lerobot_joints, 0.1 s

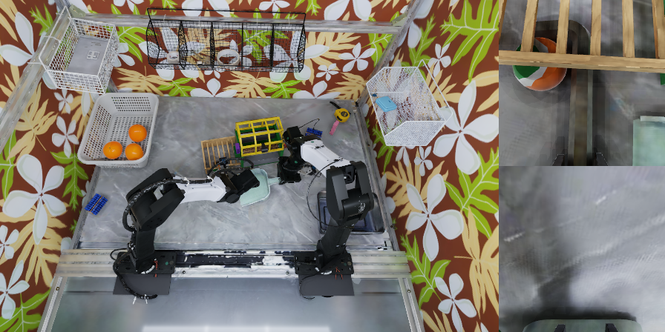R joints 16 104 70 -54 -15 97, 305 -168 49, -4 27 -96, -99 -16 -1, 24. L joints -55 112 64 -25 -35 -64, 304 38 22, 62 13 -78, 22 -98 1, 16. Camera -161 -26 981, 49 -2 -87, 0 -100 2
{"right_j1.pos": 15.9, "right_j2.pos": 104.4, "right_j3.pos": 70.0, "right_j4.pos": -53.5, "right_j5.pos": -15.0, "right_j6.pos": 97.2, "right_grip.pos": 26, "left_j1.pos": -54.8, "left_j2.pos": 112.0, "left_j3.pos": 64.3, "left_j4.pos": -24.9, "left_j5.pos": -35.5, "left_j6.pos": -64.0, "left_grip.pos": 18}

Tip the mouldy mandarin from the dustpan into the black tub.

{"right_j1.pos": 16.0, "right_j2.pos": 104.3, "right_j3.pos": 70.0, "right_j4.pos": -53.5, "right_j5.pos": -14.8, "right_j6.pos": 97.3, "right_grip.pos": 0, "left_j1.pos": -60.3, "left_j2.pos": 110.4, "left_j3.pos": 61.7, "left_j4.pos": -29.4, "left_j5.pos": -38.7, "left_j6.pos": -72.1, "left_grip.pos": 0}
